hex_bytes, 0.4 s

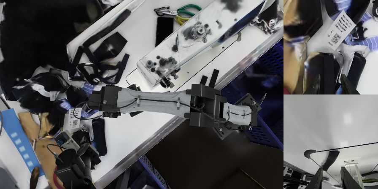R -2 725 64, 35 93 15, -42 1 91, 32. L -227 698 -100, -30 81 51, 84 -4 54, 36. Camera 773, 0 99 11, 100 0 0

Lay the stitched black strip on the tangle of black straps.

81A7F791A82E7CB85F9C78008008008008008009B0
